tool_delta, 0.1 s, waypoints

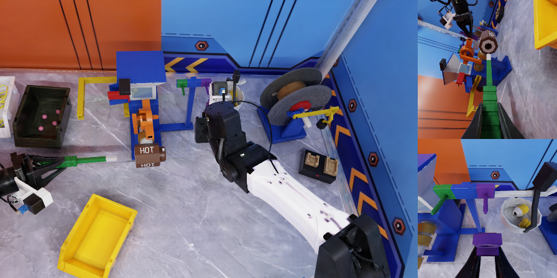R 92 648 461, -14 49 86, 99 2 15, 20. L -263 724 330, 86 14 50, 6 93 -35, 20. Camera 847, 12 85 51, 99 -14 0

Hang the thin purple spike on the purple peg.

R505497513502500498488 L500500500500500500486
